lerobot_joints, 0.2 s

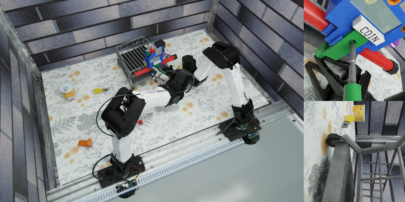R joints 18 127 49 67 -54 -97, 393 -29 65, 28 95 -11, 6 10 99, 38. L joints -66 95 59 0 -49 -78, 294 -33 177, 91 -18 -38, 16 -69 70, 14. Camera -344 303 955, 55 -22 -81, -38 -92 0
{"right_j1.pos": 18.4, "right_j2.pos": 127.0, "right_j3.pos": 49.5, "right_j4.pos": 67.2, "right_j5.pos": -54.4, "right_j6.pos": -97.2, "right_grip.pos": 40, "left_j1.pos": -65.6, "left_j2.pos": 94.6, "left_j3.pos": 59.5, "left_j4.pos": 0.1, "left_j5.pos": -48.9, "left_j6.pos": -77.7, "left_grip.pos": 15}

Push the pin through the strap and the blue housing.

{"right_j1.pos": 18.4, "right_j2.pos": 127.0, "right_j3.pos": 49.5, "right_j4.pos": 67.2, "right_j5.pos": -54.4, "right_j6.pos": -97.2, "right_grip.pos": 41, "left_j1.pos": -64.5, "left_j2.pos": 94.9, "left_j3.pos": 59.4, "left_j4.pos": 3.0, "left_j5.pos": -48.0, "left_j6.pos": -75.2, "left_grip.pos": 10}
